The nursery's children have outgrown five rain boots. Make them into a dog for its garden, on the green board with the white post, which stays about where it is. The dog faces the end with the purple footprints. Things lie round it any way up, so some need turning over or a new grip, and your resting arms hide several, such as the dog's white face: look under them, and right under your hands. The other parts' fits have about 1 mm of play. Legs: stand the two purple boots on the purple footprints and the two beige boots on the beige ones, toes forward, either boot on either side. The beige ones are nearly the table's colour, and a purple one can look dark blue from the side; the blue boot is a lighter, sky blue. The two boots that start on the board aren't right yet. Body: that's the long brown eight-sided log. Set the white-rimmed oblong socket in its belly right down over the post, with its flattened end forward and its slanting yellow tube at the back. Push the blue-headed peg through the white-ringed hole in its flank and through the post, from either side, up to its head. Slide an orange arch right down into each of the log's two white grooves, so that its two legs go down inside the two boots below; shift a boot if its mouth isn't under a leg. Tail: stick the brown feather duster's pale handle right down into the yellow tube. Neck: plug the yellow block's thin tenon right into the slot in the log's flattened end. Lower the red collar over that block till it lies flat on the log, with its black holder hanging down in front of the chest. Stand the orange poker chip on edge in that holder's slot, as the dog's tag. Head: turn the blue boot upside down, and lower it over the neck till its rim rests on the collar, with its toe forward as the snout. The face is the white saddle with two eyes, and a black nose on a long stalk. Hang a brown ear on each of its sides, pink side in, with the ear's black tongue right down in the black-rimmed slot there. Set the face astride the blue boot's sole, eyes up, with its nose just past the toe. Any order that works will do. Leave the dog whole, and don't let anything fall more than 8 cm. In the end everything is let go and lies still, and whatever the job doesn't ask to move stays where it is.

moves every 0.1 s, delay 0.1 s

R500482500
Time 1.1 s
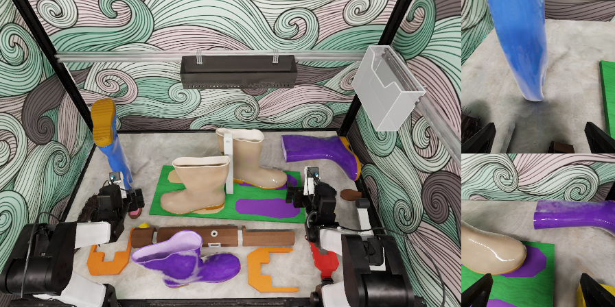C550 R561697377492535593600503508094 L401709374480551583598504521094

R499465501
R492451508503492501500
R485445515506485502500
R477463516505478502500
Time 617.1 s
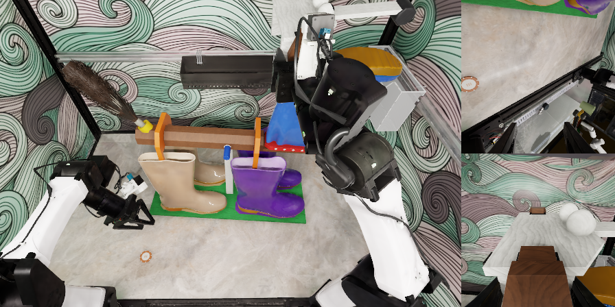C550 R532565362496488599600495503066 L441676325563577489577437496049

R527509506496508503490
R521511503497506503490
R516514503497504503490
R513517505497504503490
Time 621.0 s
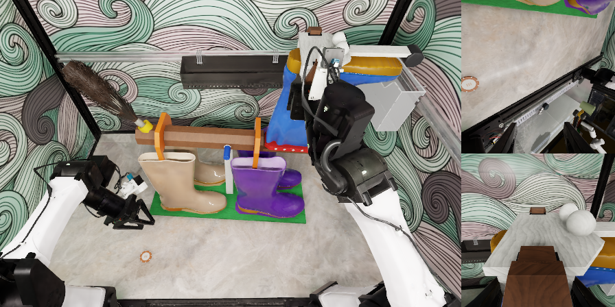C550 R545583367510498599599498490067 L441676325563577489577437496049

R507493492504501502490
R507495492504501502490
R506496493503501502490
R506497493503501502490
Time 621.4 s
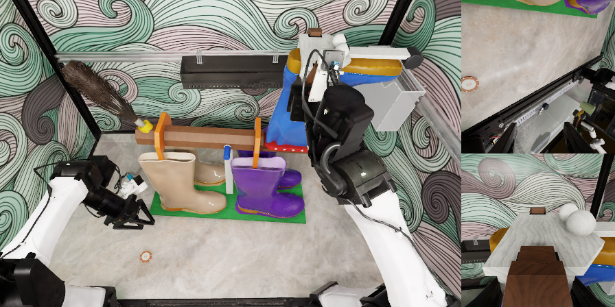C550 R545584367510497599599499490067 L441676325563577489577437496049

R506500494
R506501494
R505500495
R504500495
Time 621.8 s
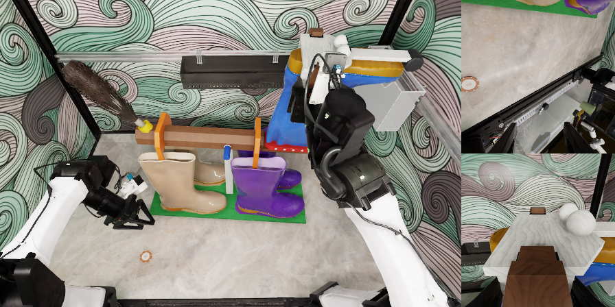C550 R545584366510495599599501490067 L441676325563577489577437496049

R504500496
R504500496
R504500496
R504500496
R503500497
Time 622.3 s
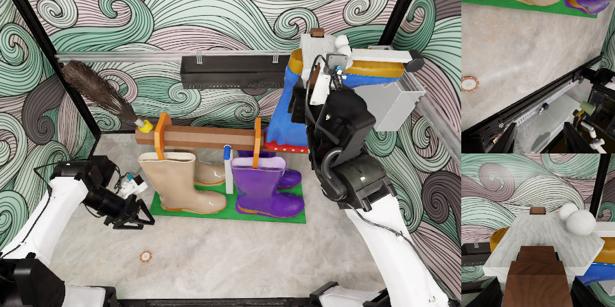C550 R545584366511495599599501490067 L441676325563577489577437496049

R502500498
R502500499
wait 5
R500498500
R500495500
R502495498500500501490
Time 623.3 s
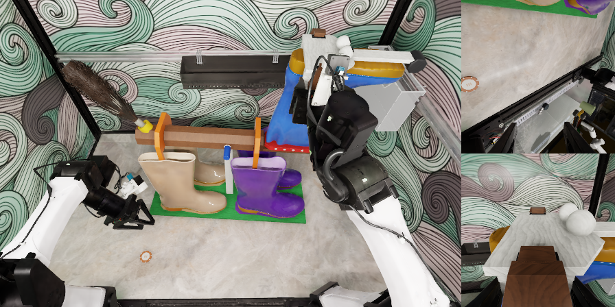C550 R546584365511495599599501489067 L441676325563577489577437496049

R504495497501500502490
R503497498
R502498499
R501499499
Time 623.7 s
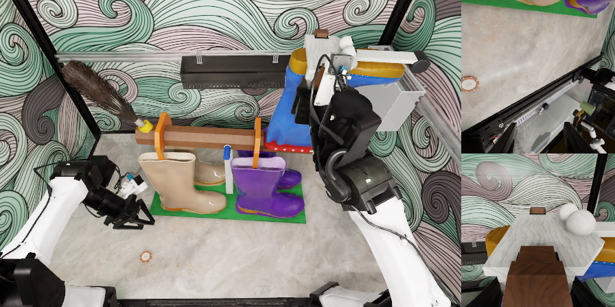C550 R547584365512496599599501488067 L441676325563577489577437496049

R499501500
R497501501
R497500501
R497500502
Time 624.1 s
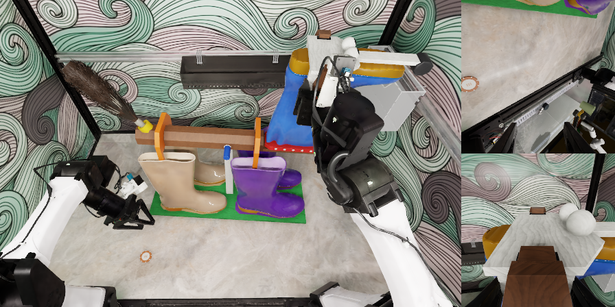C550 R548584364512495599599501488067 L441676325563577489577437496049

R497500502
R497500502
R497499502
R497499501
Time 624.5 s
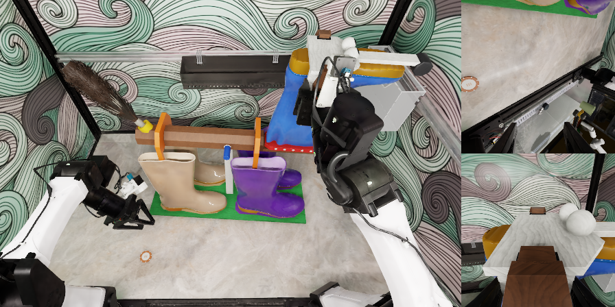C550 R548584364512495599599502488067 L441676325563577489577437496049

R497499501
R497499501
R498499501
hold
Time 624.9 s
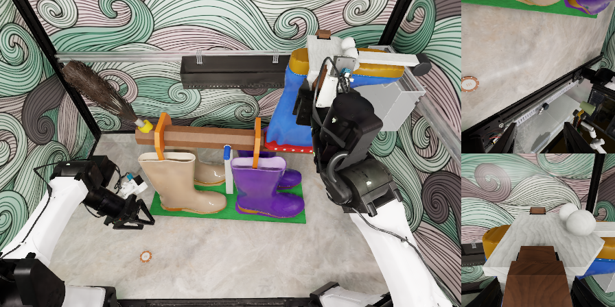C550 R548584364512495599599502488067 L441676325563577489577437496049

hold
R499499501501500501516
R499499501501500500516
R500499501500500500513
R499504501
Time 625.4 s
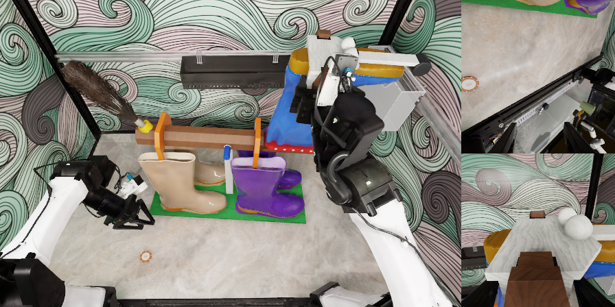C550 R548583364512492599599504488080 L441676325563577489577437496049

R499507501497500499500
R499507501497500499500
R499507501497500499500
R499506501497500498500
R499505501
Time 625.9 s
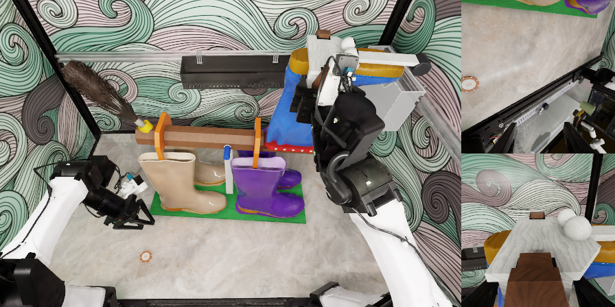C550 R548583364512492599599504488081 L441676325563577489577437496049

R500503501
hold
hold
hold
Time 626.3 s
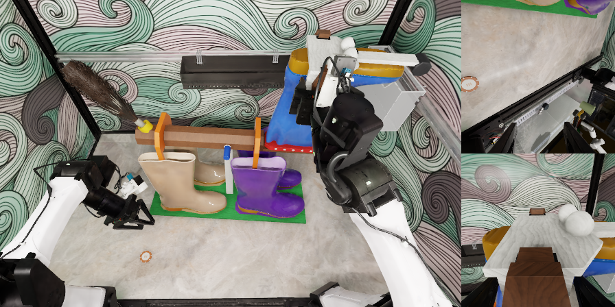C550 R548584364512494599599503488081 L441676325563577489577437496049

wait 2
R498501486 L498507498503503503500
R496502471 L495514495506506505500
R495503458 L492523493511510509500
R502502451 L489527494516513512500
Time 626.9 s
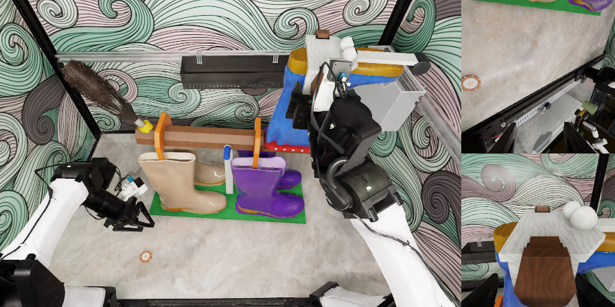C550 R545585360508494599600503492081 L440678324561578489578438494049

R508502466500505500500 L487530497519515513500
R510505484498506499500 L486530499520516514500
R508508499497506498500 L485531502520516514500
R504508502497504498500 L485530503520516515500
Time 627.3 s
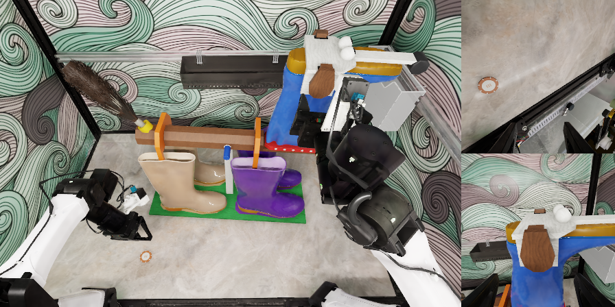C550 R546583348508492599600506492081 L437687319551586492583449476049

R503506502498503498500 L485530504521516515500
R502506502498503498500 L485529505521517515500
R502504500 L484528507521517515500
R502503500 L484526509520516514500
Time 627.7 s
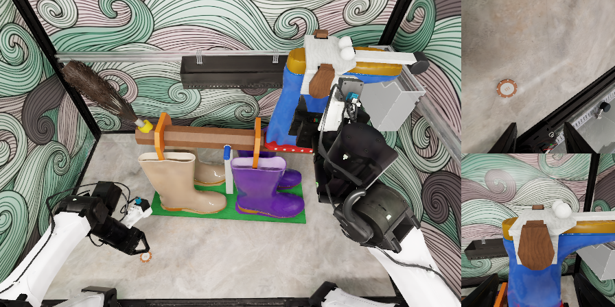C550 R546585350511494599599504489081 L433697316538592499583465457049

L488518511516512511500
L490515511515511510505
L491513512514510509505
L491513509513510509500
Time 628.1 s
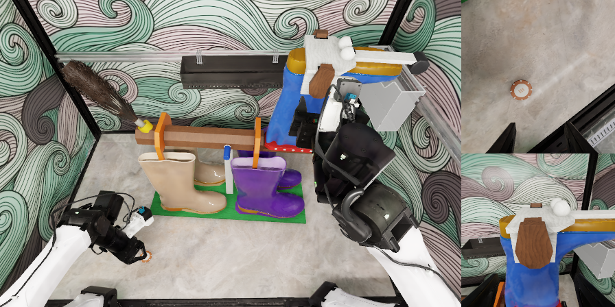C550 R546585350512494599599503488081 L429703316529595506580479444052

L492511509511509508500
L494509510510508507500
L495508510510507506500
L495508509510506506500
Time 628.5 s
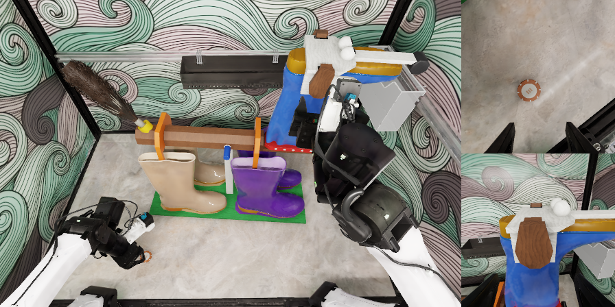C550 R546585350512494599599503488081 L427707315524597511576488436054

L495507509510506506500
L496506509508505505500
L497503509507504504500
L498501509506503503500
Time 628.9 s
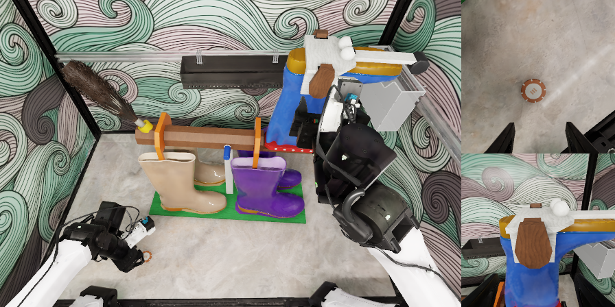C550 R546585350512494599599503488081 L426709315520597514574495432054

L499500509505502502500
L500500508504502502500
L500500507504501501500
L500500507503501501500
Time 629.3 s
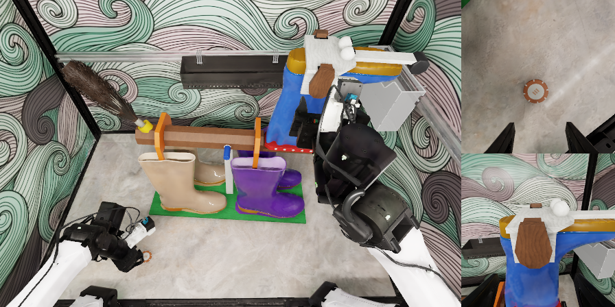C550 R546585350512494599599503488081 L426709316519597516573497431054

L500500506503501501500
L500500505
L500500503
hold
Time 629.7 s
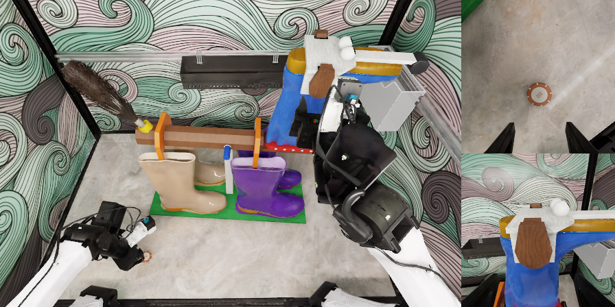C550 R546585350512494599599503488081 L426709318519597518572499431054

hold
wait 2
L503512501
L505524504
L506529505
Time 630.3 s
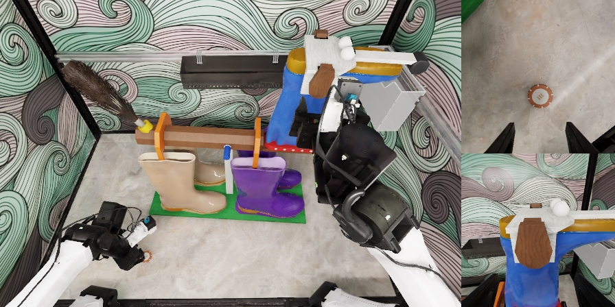C550 R546585350512494599599503488081 L426712318518597518571499430054

L506525510
L506515513504498499500
L505510513504498499500
L504508511503498499500
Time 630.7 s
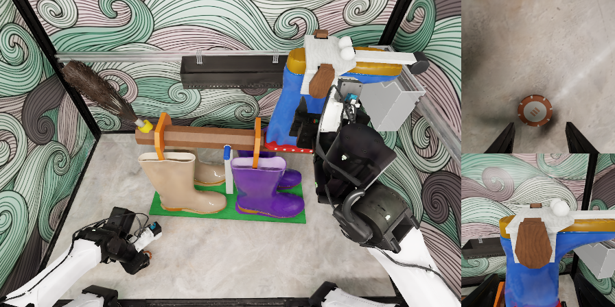C550 R546585350512494599599503488081 L427720318518597515570498429054

L503508509502498499500
L502506506
L502504505
L502502504
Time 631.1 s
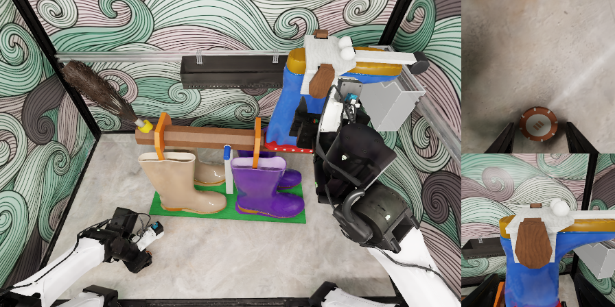C550 R546585350512494599599503488081 L428723319518597516570499429054

L502503503
L501502502501498500495
L501502502501498500495
L501502501
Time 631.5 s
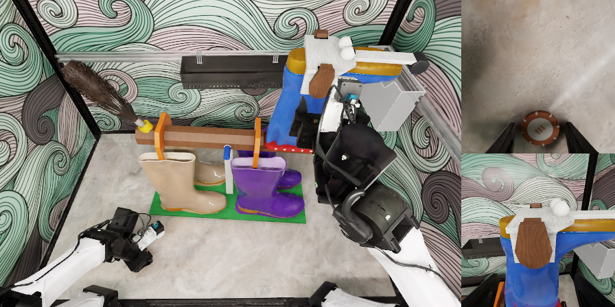C550 R546585350512494599599503488081 L428723320518597517570499429051

L500502501
L500502501
L500502501
L500502501500498500495
L500502501500499500495
